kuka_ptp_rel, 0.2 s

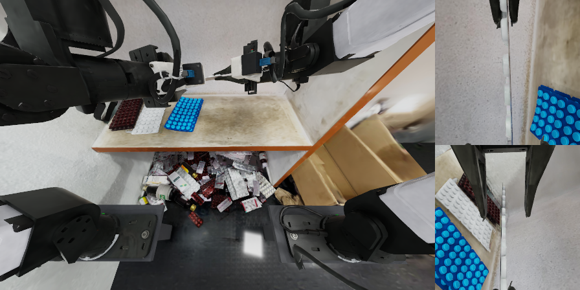R joints 12 96 45 19 -68 -90, 324 -1 535, 11 98 -19, 50 11 86, 4. L joints -20 57 24 8 8 76, 308 97 534, 80 -43 -41, -49 -8 -87, 41. Camera 1 1 688, 58 1 -81, 0 -100 -1

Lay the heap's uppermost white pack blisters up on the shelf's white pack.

R: GRIP(0.0)
L: PTP_REL {A1 -0.30, A2 1.89, A3 0.18, A4 1.75, A5 -0.26, A6 -0.13}
L: GRIP(42.1)
